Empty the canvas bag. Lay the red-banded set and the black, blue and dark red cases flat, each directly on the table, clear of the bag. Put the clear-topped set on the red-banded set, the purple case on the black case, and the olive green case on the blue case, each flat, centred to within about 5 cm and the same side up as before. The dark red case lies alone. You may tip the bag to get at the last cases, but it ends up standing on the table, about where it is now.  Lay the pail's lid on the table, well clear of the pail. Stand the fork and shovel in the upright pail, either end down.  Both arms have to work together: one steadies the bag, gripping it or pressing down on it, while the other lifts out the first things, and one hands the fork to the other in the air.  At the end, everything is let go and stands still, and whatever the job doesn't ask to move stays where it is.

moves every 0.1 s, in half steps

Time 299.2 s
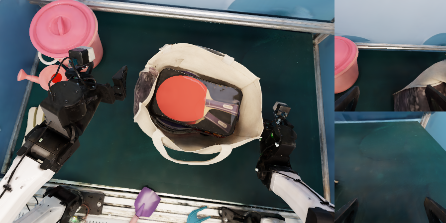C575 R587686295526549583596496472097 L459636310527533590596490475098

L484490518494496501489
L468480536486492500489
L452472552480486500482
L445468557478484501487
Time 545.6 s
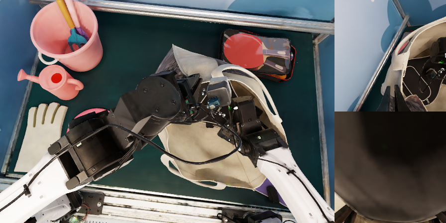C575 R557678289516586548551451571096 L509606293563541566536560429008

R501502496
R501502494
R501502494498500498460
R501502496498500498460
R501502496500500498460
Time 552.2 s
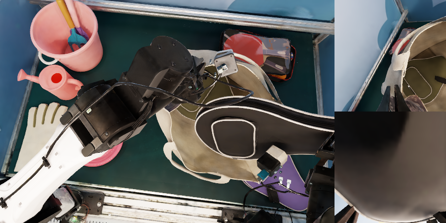C575 R575596257544521587466414538090 L511607302561550562535553423008

R498470518507472507490
R495476521505472507490
R493482527501474510490
R507490523498480514490
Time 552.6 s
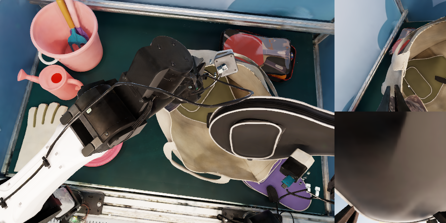C575 R582590256541519589470410532090 L511607302561550562535553423008

R509496521496480519490
R505504524495478523490
R504514530493478525490
R504518534490480529490
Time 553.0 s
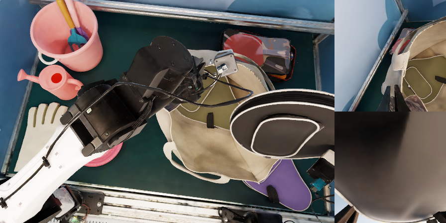C575 R589586254543518588479407530090 L511607302561550562535553423008

R509520537490480533490
R523518536491486541490
R534520534491492545490
R545526535492498551490
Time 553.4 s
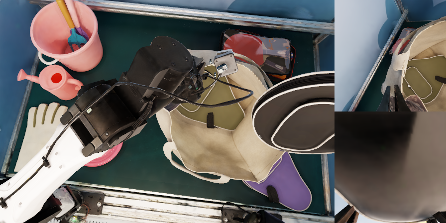C575 R598582255545525586494405530090 L511607302561550562535553423008

R551534536491502556490
R560546533489508558490
R566554528487512558490
R564570526483516557490
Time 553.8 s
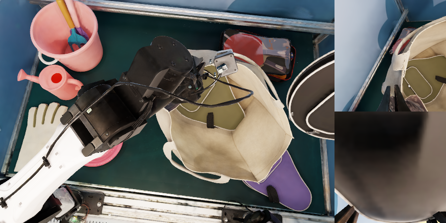C575 R610583258548536580517407532090 L511607302560550562535553423008

R559580525480518553490
R550598526478518551490
R545604521476518547490
R538610517473518542490
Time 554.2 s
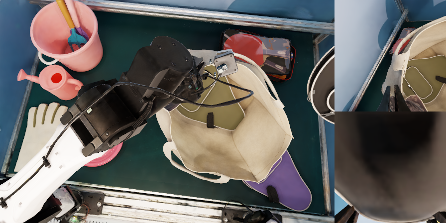C575 R619592262547553571538416538090 L511607302560550562535554423008

R537616520472518538490
R533618520472518536490
R528624519470516534490
R523626521470514532490
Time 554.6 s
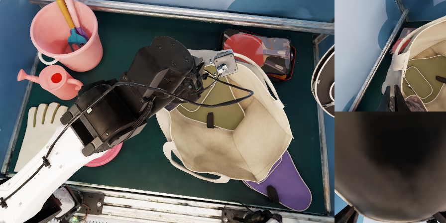C575 R625603264547565559550425543090 L511607302560550562535554423008

R518630518469512530490
R514632514467512528490
R512626515469512526490
R510624515471512526490
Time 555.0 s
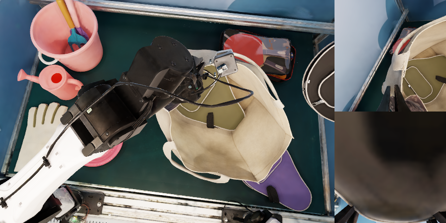C575 R627618266545577546559436549090 L511607302560550562535554423008

R508626513471512526490
R505624509473510524490
R503626508471510524490
R501626506471510524490
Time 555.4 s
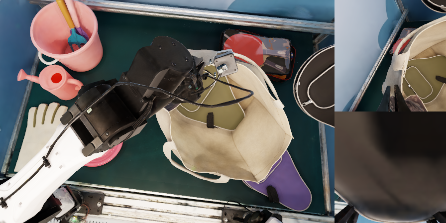C575 R629630267542584534566446553090 L511607302560550562535554423008

R499626506471510524490
R495628505471510526490
R492630501471508526490
R490628497471508526490
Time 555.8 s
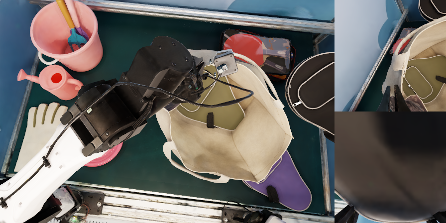C575 R631646269537591519572459555090 L511607302560550562535554423008

R485630494471508526490
R483630492469508526490
R479630491469508526490
R478630487469508526490
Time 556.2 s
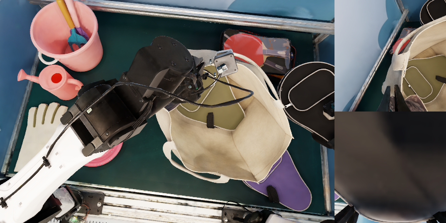C575 R632660270531595507577470557090 L511607302560550562535554423008

R476630483469510526490
R473628479469510526490
R471626479469508528490
R469622478471506528490
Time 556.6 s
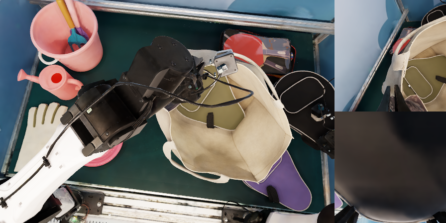C575 R633675270526597496581481556090 L511607302560550562535554423008

R469596478477504525490
R465586476481502523490
R463578474484500520490
R462574472484500520490
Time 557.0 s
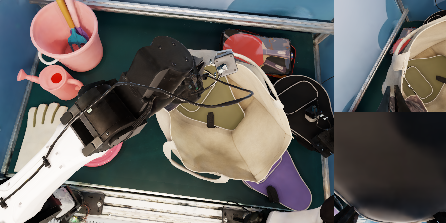C575 R633682270523597492582484555090 L511607302560550562535554423008

R458574469481498523490
R458568467481498523490
R455562463481500523490
R455560463483500522490
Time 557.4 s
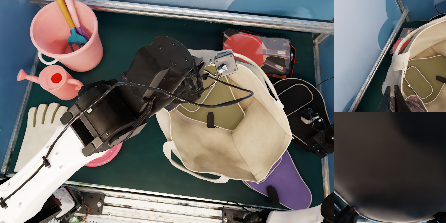C575 R632686270522597491582487555090 L511607302560550562535554423008

R458558467483500522490
R458560469482498520490
R458558469482500520490
R458556467484500520490
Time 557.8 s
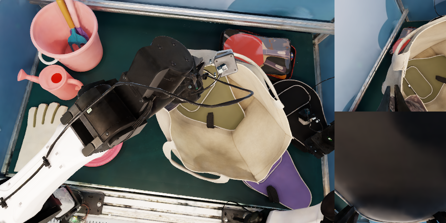C575 R632689270522597490582487556090 L511607302560550562535554423008

R460552467484500520490
R460548467484500520490
R460544467485500522490
R460544467485500522514
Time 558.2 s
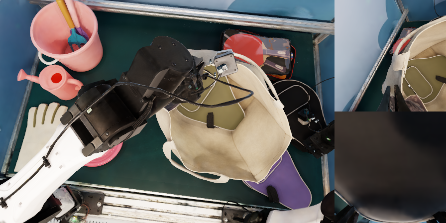C575 R632690270522597490582487555090 L511607302560550562535554423008

R459544465483500522508
R459544465483500522507
R464538468484500520500
R471524475488500516500
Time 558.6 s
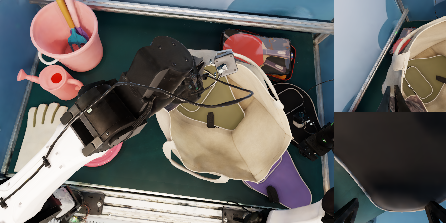C575 R630695267517597485583494556096 L511607302560550562535554423008

R480508486493500509500
R485502490497500506500
R487502490497500506500
R489502491
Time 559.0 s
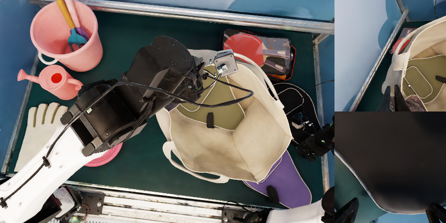C575 R629695267515598484583496556096 L511607302560550562535554423008

R491502493
R493502495
R495500495
R496500497
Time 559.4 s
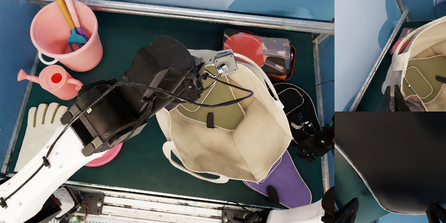C575 R628695266514598484583497556096 L511607302560550562535554423008

hold
hold
hold
R496500497500498500488
R491500493500498500488
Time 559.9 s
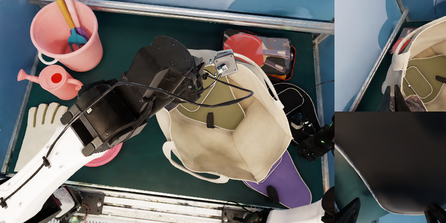C575 R628695266514598484583497556089 L511607302560550562535554423008

R487500490498500500480
R480498486498500500486
R483484490498500500491
R489468495
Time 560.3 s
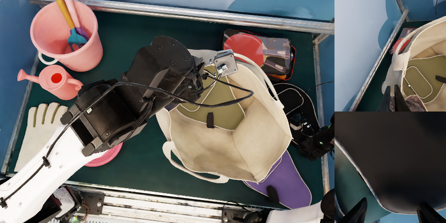C575 R627695265514598484583497556071 L511607302560550562535554423008

R496442499500498500504
R502420504504498498505
R505418491507494493510
R510422485513490488507
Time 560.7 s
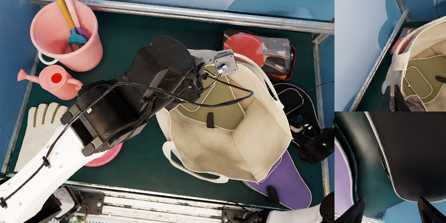C575 R623690262509598480583504556078 L511607302560550562535554423008

R510440467512486486506
R506460451510484487500
R505474441508484487505
R507476443508482487500
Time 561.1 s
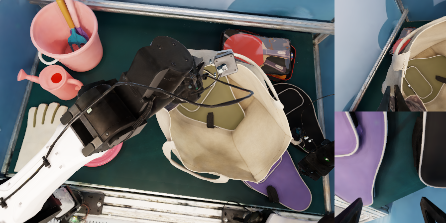C575 R618685250509598481579505562086 L511607302560550562535554423008

R512476448510482485505
R514478450510482483500
R512482450510482483500
R512484452508482483500
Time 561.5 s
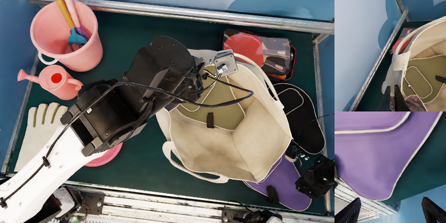C575 R614684239508598481575507566090 L511607302560550562535554423008

R523484473510486483500
R526486481508488483505
R526488483508490483505
R524488481506492483500
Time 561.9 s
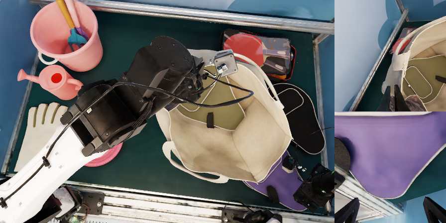C575 R611684230507598481571508569095 L511607302560550562535554423008

R524486485508494481500
R530484496508494481500
R530486496506496483500
R532488498506496483500
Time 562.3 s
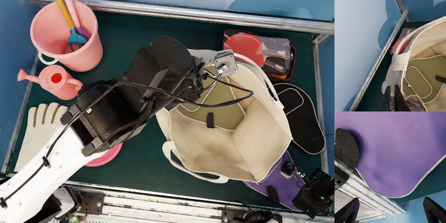C575 R610684227508598482570508571095 L511607302560550562535554423008

R530488494506496483500
R528488495506496483500
R530486496506496481500
R530486496506496481500
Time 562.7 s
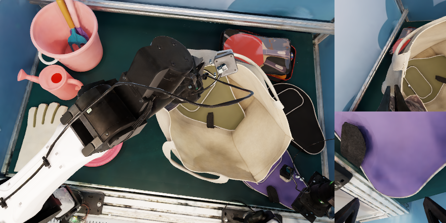C575 R609685225507598482570508571095 L511607302560550562535554423008

R530486500506498481500
R533486504506498481500
R535486510506498481500
R535486510506498483500
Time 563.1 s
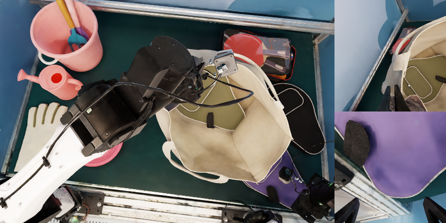C575 R608685224508598482569508572095 L511607302560550562535554423008

R535486510506500483500
R535486510506500481500
R534486512506500483500
R528488511504500485500
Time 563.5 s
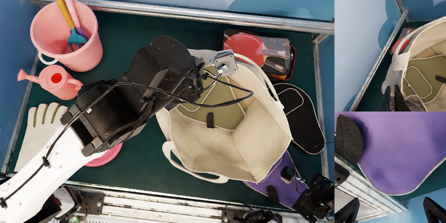C575 R610684224511598484569504572095 L511607302560550562535554423008

R519490508503500492500
R513492506501500494500
R509494505
R504496501
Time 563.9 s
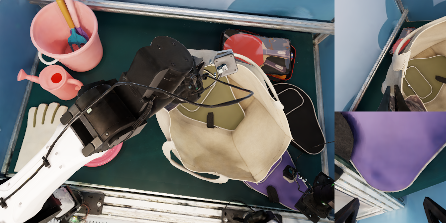C575 R612684225515598485569501572095 L511607302560550562535554423008

hold
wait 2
R501520494
R503538488
R501538488
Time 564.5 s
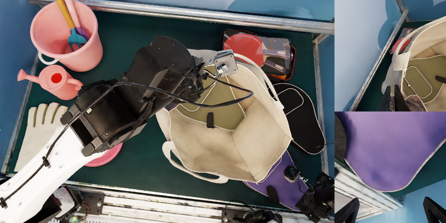C575 R613685224516598485570499572095 L511607302560550562535554423008

R497542488
R497540492
R497544490
R495546491
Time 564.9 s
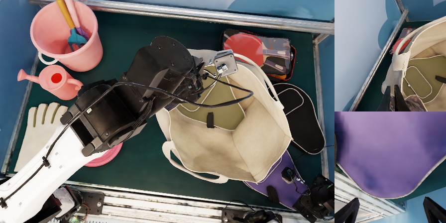C575 R614689224517598486570499572095 L511607302560550562535554423008

R495534493
R493532495
R491532495
R489534493
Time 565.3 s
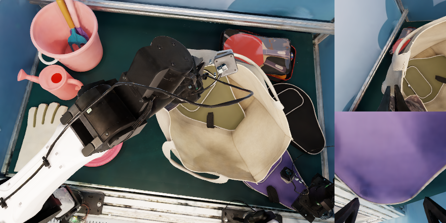C575 R614692224517597486569498572095 L511607302560550562535554423008

R487534494497502504500
R487534494
R487534494
R487532494497502504500
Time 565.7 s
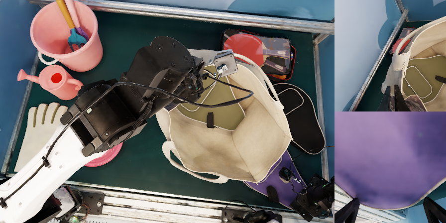C575 R614694224517597486569498572095 L511607302560550562535554423008

R485528492495502507500
R485528492495502507500
R487528492497502506500
R485528492497502506500
R485528492497502506500
R485526494497500506500
R485526492497500506500
R485526492497500506500
R485528492497500506500
R485528494497500506500
R485526494497500506500
R485526494497500504500
R489500495497502506486
R495474495497504506486
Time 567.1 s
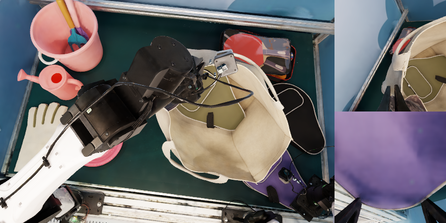C575 R614693223516597485570500572085 L511607302560550562535554423008

R495472495499504506492
R493476495
R480494486499502506500
R476506485497500508516
